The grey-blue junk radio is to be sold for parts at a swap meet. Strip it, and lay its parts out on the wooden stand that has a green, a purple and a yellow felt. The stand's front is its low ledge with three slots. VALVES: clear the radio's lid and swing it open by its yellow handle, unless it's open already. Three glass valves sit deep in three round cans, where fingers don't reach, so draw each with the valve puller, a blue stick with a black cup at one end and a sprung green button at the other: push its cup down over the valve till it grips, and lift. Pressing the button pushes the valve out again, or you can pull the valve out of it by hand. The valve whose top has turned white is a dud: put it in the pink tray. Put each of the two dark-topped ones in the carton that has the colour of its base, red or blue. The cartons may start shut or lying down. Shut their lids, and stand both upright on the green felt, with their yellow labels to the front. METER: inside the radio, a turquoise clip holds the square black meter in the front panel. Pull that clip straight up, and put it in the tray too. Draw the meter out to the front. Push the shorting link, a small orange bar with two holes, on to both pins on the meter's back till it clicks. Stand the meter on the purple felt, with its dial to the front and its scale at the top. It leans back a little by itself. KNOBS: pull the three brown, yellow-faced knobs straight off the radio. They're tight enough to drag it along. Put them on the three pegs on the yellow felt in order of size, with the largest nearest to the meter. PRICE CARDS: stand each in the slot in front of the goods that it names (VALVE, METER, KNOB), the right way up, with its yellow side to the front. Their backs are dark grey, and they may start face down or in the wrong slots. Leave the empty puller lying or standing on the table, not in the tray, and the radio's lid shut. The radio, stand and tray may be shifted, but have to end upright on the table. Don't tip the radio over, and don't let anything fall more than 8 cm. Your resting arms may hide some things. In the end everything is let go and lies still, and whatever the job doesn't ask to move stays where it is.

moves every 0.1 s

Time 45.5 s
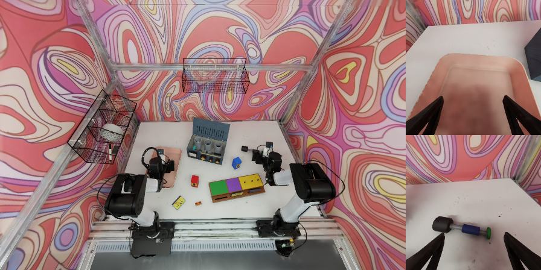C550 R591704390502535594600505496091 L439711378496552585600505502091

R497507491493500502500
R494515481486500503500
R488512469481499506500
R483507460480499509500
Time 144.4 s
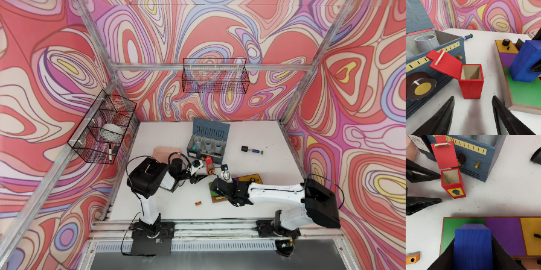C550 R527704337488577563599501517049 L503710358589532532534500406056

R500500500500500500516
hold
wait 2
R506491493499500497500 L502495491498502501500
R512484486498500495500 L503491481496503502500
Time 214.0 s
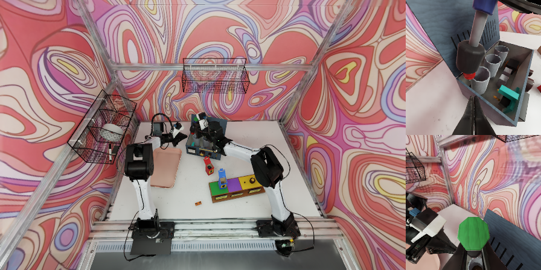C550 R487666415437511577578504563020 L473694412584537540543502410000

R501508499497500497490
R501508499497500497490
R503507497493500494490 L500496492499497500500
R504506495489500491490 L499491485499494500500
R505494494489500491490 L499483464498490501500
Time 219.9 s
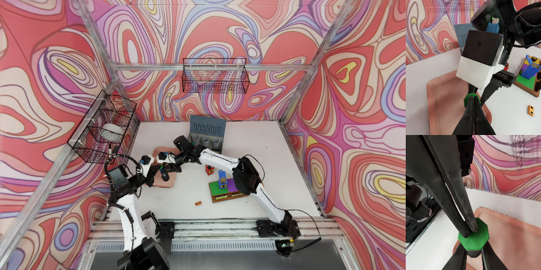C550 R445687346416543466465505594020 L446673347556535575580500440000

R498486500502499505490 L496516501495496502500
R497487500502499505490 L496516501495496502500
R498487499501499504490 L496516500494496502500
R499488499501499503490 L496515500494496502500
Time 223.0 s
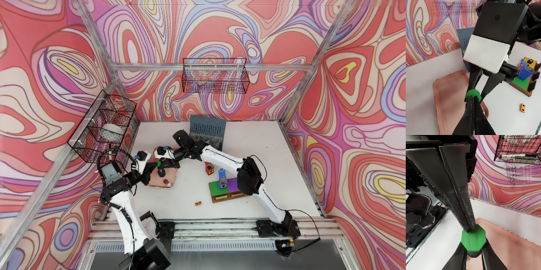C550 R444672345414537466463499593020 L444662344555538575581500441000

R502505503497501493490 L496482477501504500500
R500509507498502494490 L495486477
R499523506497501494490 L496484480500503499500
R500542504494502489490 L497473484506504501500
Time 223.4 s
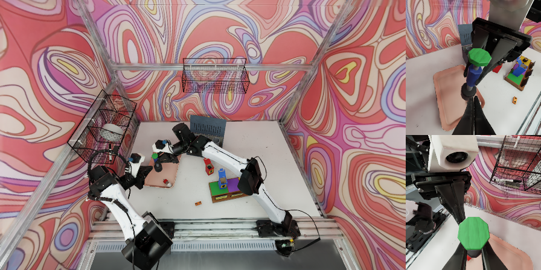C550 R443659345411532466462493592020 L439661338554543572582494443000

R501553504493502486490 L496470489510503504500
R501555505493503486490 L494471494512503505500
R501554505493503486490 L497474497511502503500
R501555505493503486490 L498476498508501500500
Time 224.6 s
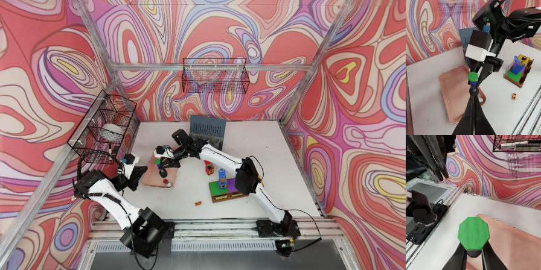C550 R444675346416542465464505593020 L436655335554541574581499441000

R498490500502500503490 L501490503505500498500
R498490500502500503490 L501494502503500499500
R498490500502500503490 L501497501
R499491500
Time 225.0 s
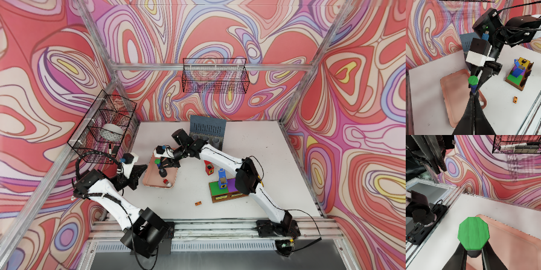C550 R444675346416541466464504593020 L437653336554538575581500441000

R499492500
R500493499
R500494499
R500494499
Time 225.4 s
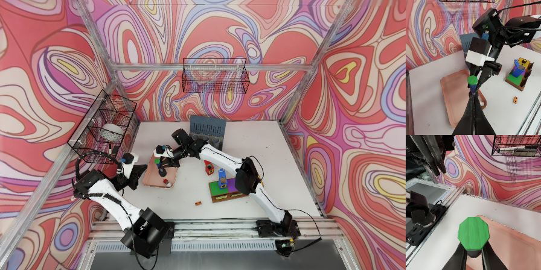C550 R444674347415540466464503593020 L437653336554538575581501441000

R501495499
R501495499
R501495499
R501495499
R501495500
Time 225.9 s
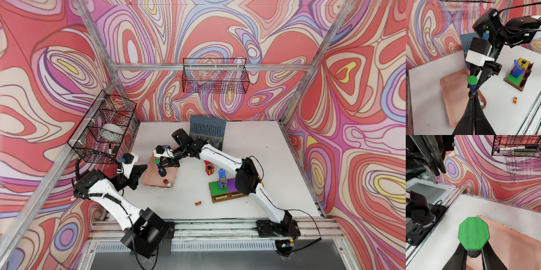C550 R444674347415540466464503593020 L437653336554538575581500442000

R501495500
R501496499
R501497499
hold
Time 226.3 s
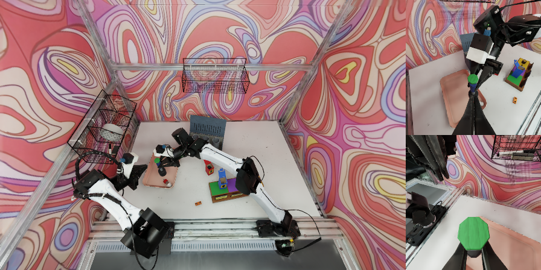C550 R444672346415540466464502593020 L437653336554538575581500442000

hold
R500504500
R500505500
R500504500
R502497504499503498490 L499501505500499500500
R505490507500506498490 L499502511499498499500
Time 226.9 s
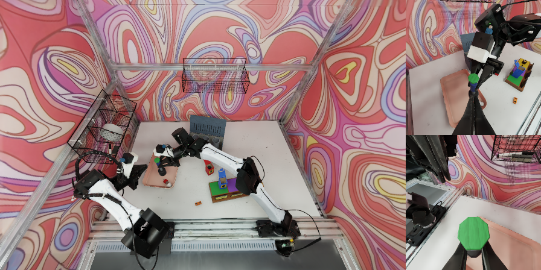C550 R444672347414540467465501594020 L437653336554538575582500442000

R510487516500512497490 L504502518
R515485523500518497490 L509504522499499500500
R531489538499529494490 L513507525
R542493551499537492490 L513508529499497501500
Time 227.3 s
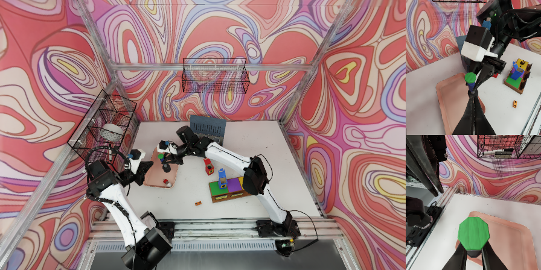C550 R451669352413546482482504598020 L444653340557538573579500438000

R553497561498543491490 L517507536500498502500
R557497568498545491490 L520505542502498503500
R558498571498545493490 L529507551503501503500
R557499571499544494490 L536509558504503504500
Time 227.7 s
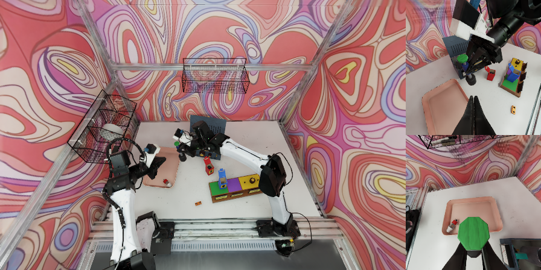C550 R470667370418555518525505597020 L458656348565540565571499429000

R556501571499542496490 L541514565504507504500
R556502570499540497490 L543518569503510504500
R554500570500538498490 L537522573504511506500
R554499569501536499490 L533517574507513507500
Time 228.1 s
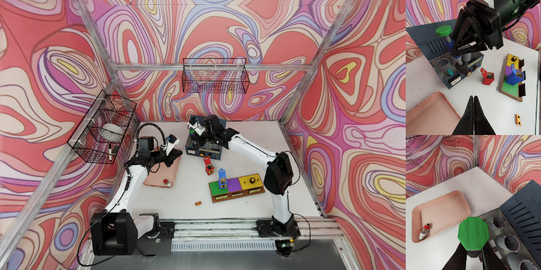C550 R485668388432559544556504583020 L472668363573548549559491420000

R548499561501531499490 L526509575510515507500
R542499555501527498490 L523510573511518506500
R530507547497521497490 L515514567509519505500
R521522540493516495490 L509519558506520504500
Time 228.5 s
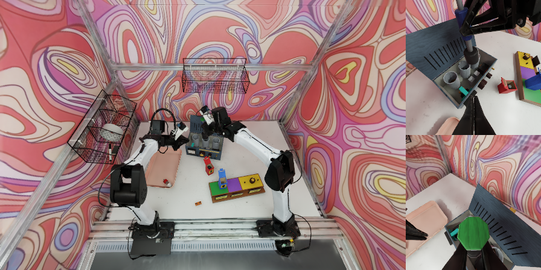C550 R501661406448557564578501563020 L479675390577552536545495411000

R510538531489511493490 L500518548504518503500
R504546523487508491490 L492517543503517503500
R499539517490505493490 L486515534502514502500
R497530514493504495490 L483513529502511501500
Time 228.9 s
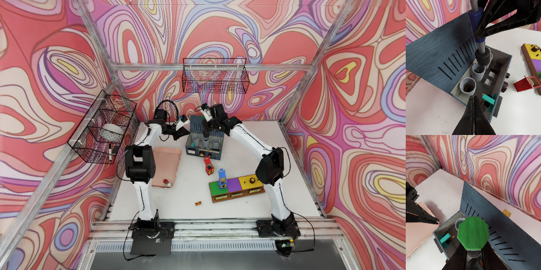C550 R501667413454563563582502558020 L478679406580554527533498406000

R498523509496503497490 L486512520501509500500
R498519507497503498490 L491511518501507499500
R499520506497502498490 L500516516501506499500
R499520506497502498490 L506521517502505499500
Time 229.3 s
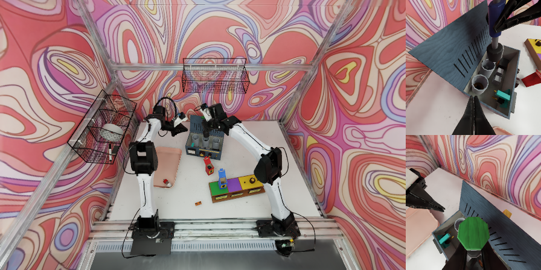C550 R501668414455564562582502557020 L475682415581555523528500404000

R499519507497502498490 L510523512501504499500
R498519506498502498490 L512522508501504498500
R499517506498502498490 L511514504502503498500
R500513503 L510507504504503498500
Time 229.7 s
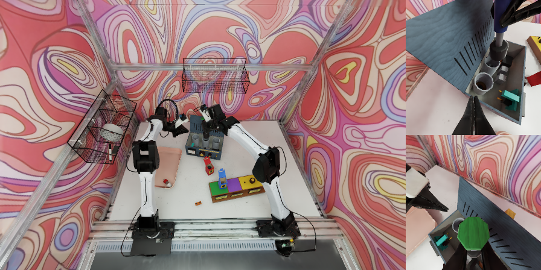C550 R501672415457566562583502556020 L476688417581555522527498404000

R500506502 L508505504504502498500
L505506503503502498500
R500498501 L505506501502502498500
R500498501 L505505501
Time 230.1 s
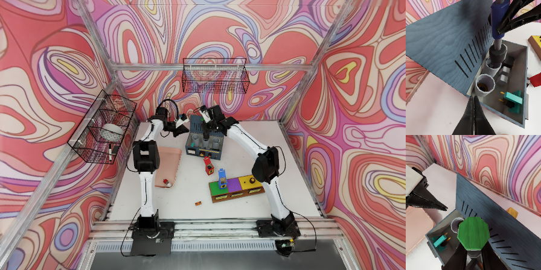C550 R501673415458567561583501555020 L476688417581554522526500404000

R500498500 L504505501
R499497500 L503504501
R499498500 L502504500
R500498500 L501505500
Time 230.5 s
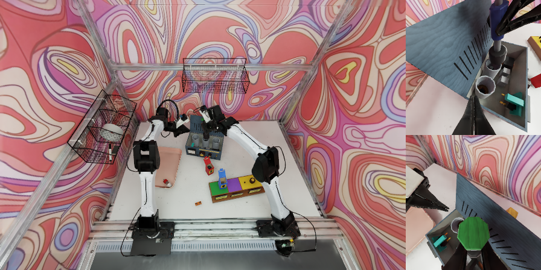C550 R501673415458567561583501555020 L477688418582553522525501403000

R500498500 L500504499
R500498500 L500503500
R500498500
R500498500
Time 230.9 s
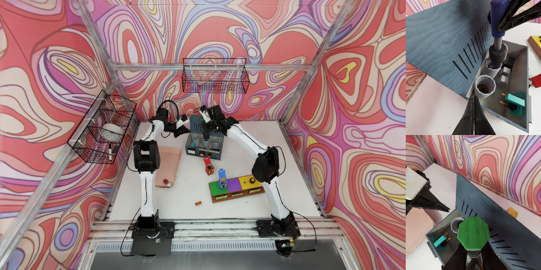C550 R501673415458567562583501555020 L477689417582553522525500403000

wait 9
R500502499
R499506498
R500510498
R501511498
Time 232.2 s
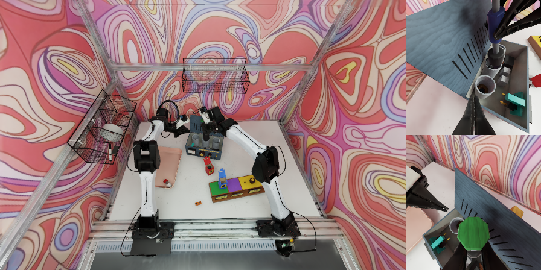C550 R501677416459568561583501555020 L477689417582553522525501403000

R500507500
R499503502
R500504500502500501490
R501504499502500501490
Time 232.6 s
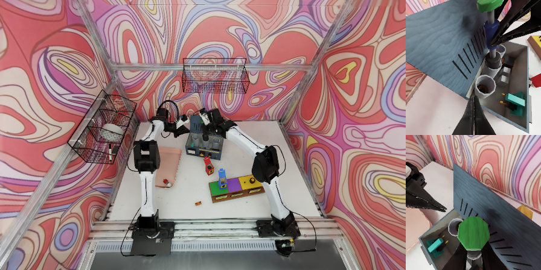C550 R500679416458566562583502555020 L477689417582553522525501403000

R502502498503500502490
R503499498504500502490
R503500497505500503490
R503500497505500503490
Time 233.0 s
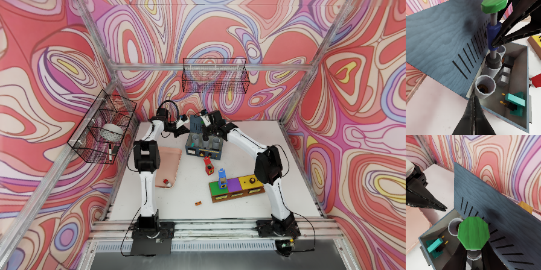C550 R501679415456563564583502555020 L477689417582553522525501403000

R503501496506500503490
R503502496506500503490
R504502496507500504490
R504503496507500504490
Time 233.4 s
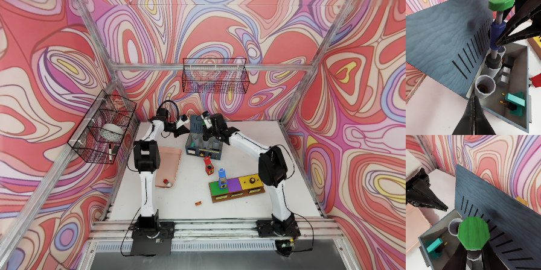C550 R502679414453557567583502556020 L477689417582553521525500403000

R504503496507500504490
R503503496507500504490
R503503496507500504490
R503503495507500504490
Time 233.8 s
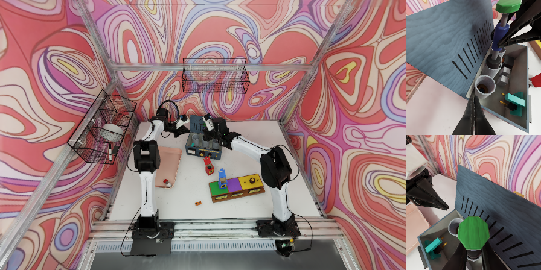C550 R503680413451549571583502556020 L477689417582553521525501403000

R504504496507500504490
R504503496507500504490
R503503497506500504490
R503503496506500504490
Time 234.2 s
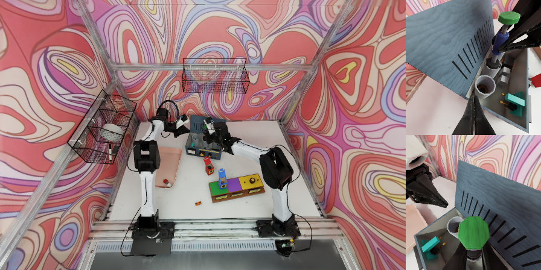C550 R504684412449544574583502556020 L477689417582553521525501403000

R502505497505500503490
R501506498504500502490
R501503499
hold
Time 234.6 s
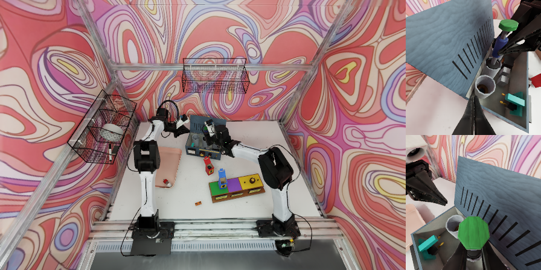C550 R504686411448541575583502556020 L477689417582553521525501403000

hold
hold
hold
hold
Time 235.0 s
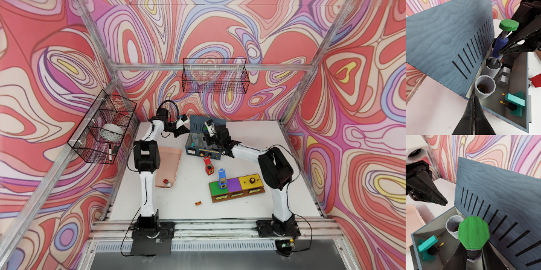C550 R504686411448540575583502556020 L477689417582553522525501403000

hold
hold
hold
R502513497497500497490 L503507498501504501500
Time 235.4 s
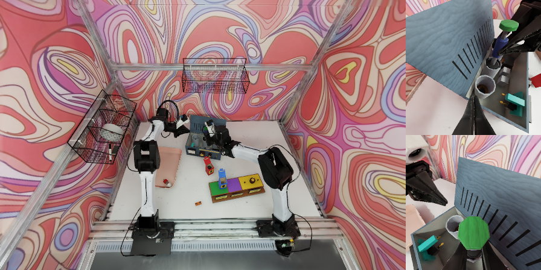C550 R504686411448540576583502556020 L477689418582553521525501403000

R504525494494500495490 L506513495502507501500
R507544490489500492490 L506518494501507501500
R511562485484500489490 L506520493498506500500
R513575482481500487490 L502521493496503501500
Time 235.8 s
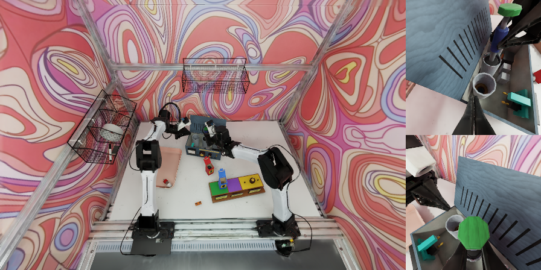C550 R504686411448539576583502556020 L479694417583554517519501402000

R514587479478500484490 L499523494495501502500
R515592478477500483490 L496528492493500504500
R516598477475500482490 L494539490490499505500
R517597477475500482490 L493543490488499506500
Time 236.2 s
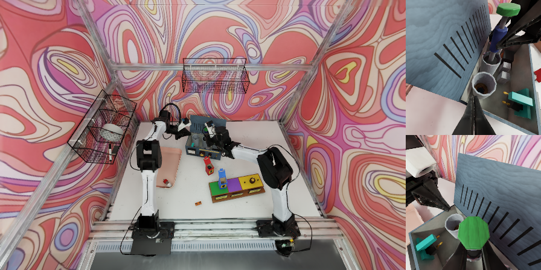C550 R504688411448539576583502556020 L479695417583553516518502402000

R517594477476500482490 L492547489487498507500
R517585477476500483490 L492547489487498507500
R517586476476500483490 L491547489487498508500
R514577480479500485490 L491547489487498508500
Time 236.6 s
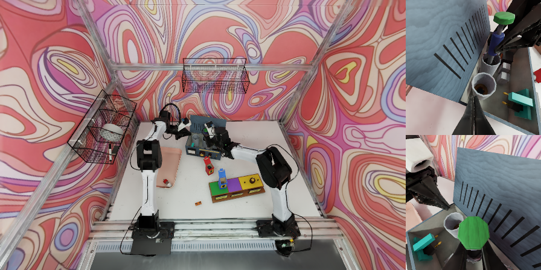C550 R504689411448540576583502556020 L479695417584552516517501402000

R511568483482500487490 L491546489487497508500
R511563485483500488490 L491546489487497508500
R510559487484500489490 L491547489487497509500
R510559487484500489490 L491547489487497509500
R509559486484500489490 L491546489487497509500
R509559486484500489490 L491547489487497509500
R509559486484500489490 L491546489487497509500
R509559487484500489490 L491547489487497509500
R509559487484500489490 L491547489487497509500
R509559487484500489490 L491547489487497509500
R509559487484500489490 L491546489487497509500
R507549489487500491490 L491547489487497509500
R505538492490500493490 L491547489487497509500
R503523495495500496490 L491547489487497509500
R501509499499500499490 L491547489487497509500
R500501501501500501490 L491547489487497509500
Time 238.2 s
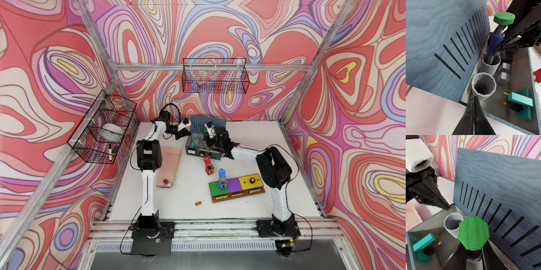C550 R504689411448539576583502556020 L479695417584552515517501402000

R499493503503500502490 L491547489487497509500
R498485503504500503490 L491547489487497509500
R497478504505500504490 L491547489487497509500
R497470504506500504490 L491546489487497509500
R497463504506500504490 L491547489487497509500
R497458504506500504490 L491547489487497509500
R497453504506500504490 L491547489487497509500
R497454505506500504490 L491547489487497509500
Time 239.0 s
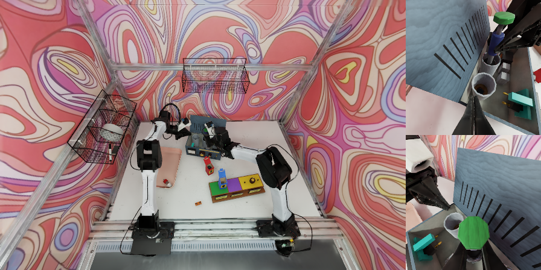C550 R504689411448540575583502556020 L479695417584552515517501402000

R497454504507500505490 L491546489487497509500
R498455504507500505490 L491547489487497509500
R498455504507500505490 L491547489487497509500
R498455504507500505490 L491546489487497509500
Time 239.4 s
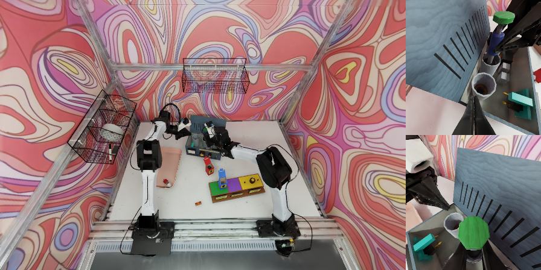C550 R504689411448541575583502556020 L479695417584552515517501402000

R497455504507500505490 L491547489487497509500
R497458504507500505490 L491547489487497509500
R497465504507500505490 L491547489487497509500
R498476504506500504490 L491547489487497509500
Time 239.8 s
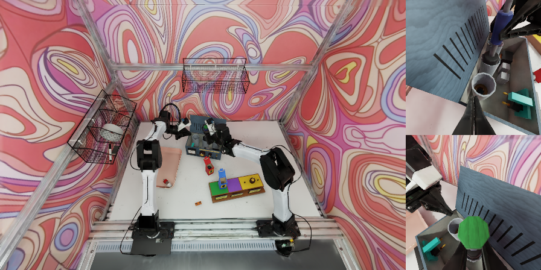C550 R504682411448539576583502556020 L479695417584552515517501402000

R497483504505500504490 L491547488487497509500
R497485504505500503490 L491547488487497509500
R497486504505500503490 L491547489487497509500
R497486504505500503490 L491547489487497509500
R497486504505500503490 L491546488487497509500
R497486504505500503490 L491547488487497509500
R499488501501500501490 L492542489488497508500
R501490499497500499490 L493537490489498507500
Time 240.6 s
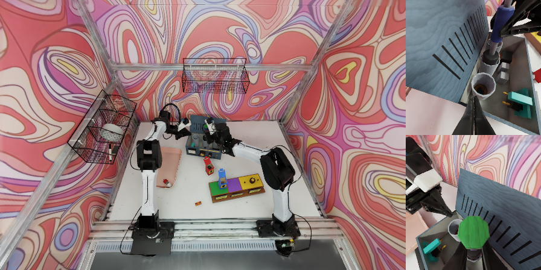C550 R504680412448538577583501556020 L479695417584552516517502402000

R503483497495500497490 L493533491490498506500
R504479493493500495490 L494528492491498506500
R504472491493500495490 L497517494494499504500
R507476488490500494490 L498506496497499502500
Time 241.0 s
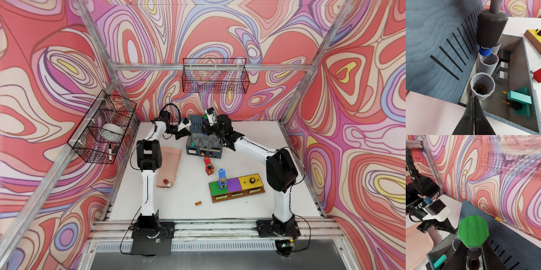C550 R502657414446526580583501555020 L479695417584552516517502402000

R509500484485499491490 L498497493496500502500
R507525482482498488490 L498488490495500501500
R508549471479496486490 L490479489496500501500
R509559461478495485490 L483473490
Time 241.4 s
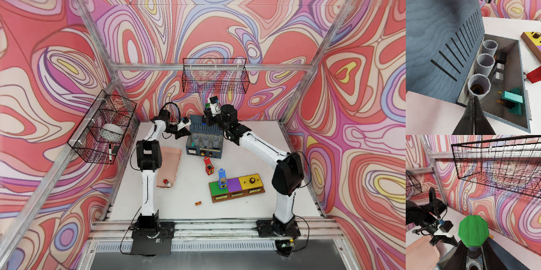C550 R504640412445518581583501556020 L479692415584553513517499401000

R512559438478491484490 L478470490501500501500
R513557421479487484490 L476469491502499501500
R515558409480484484490 L481476488503499500500
R517560407480483484490 L489477487506499500500
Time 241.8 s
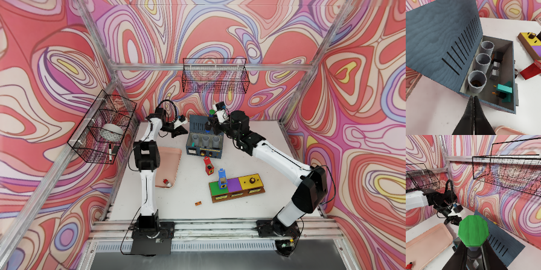C550 R509633390437518576577500564020 L474688413583554513517499401000

R520569409480484483490 L500477480507500499500
R521579411479484482490 L506475477509500499500
R522589414478484480490 L511475472510499498500
R522594416478484480490 L516476466509499498500
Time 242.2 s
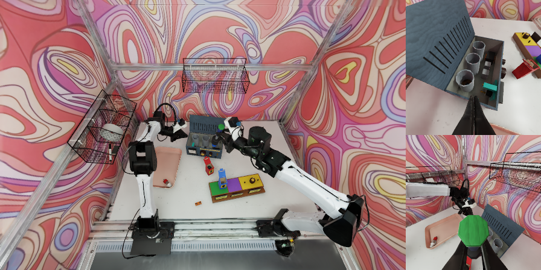C550 R517631363427516567567498574020 L475687404583553514517500401000

R520594426479485480490 L522478458508499496500
R518594434480486480490 L524478456509499496500
R513598448479489479490 L526479451508499494500
R509604458479490479490 L527479449508498493500
